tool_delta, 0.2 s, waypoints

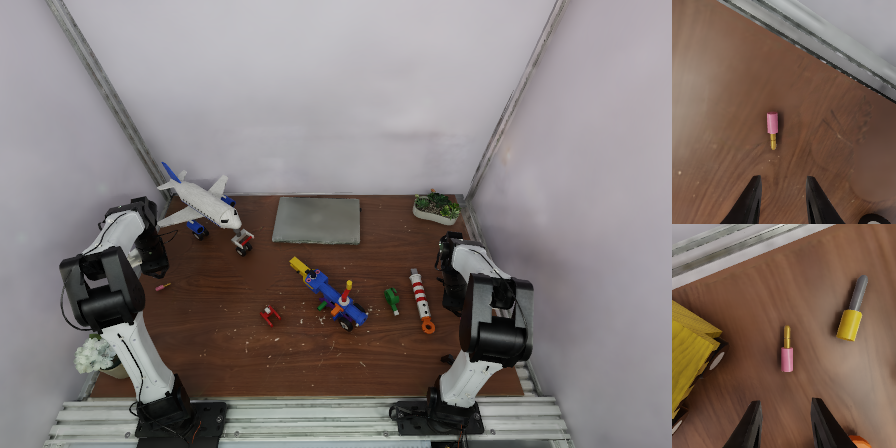R 353 840 382, 34 93 -14, -34 -2 -94, 36. L -518 819 486, -20 98 -4, -47 -6 88, 34. Camera 896, 0 78 63, 100 -1 0

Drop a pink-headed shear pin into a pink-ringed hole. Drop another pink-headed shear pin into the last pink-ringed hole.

R508503503501500504501 L511489523507507500501
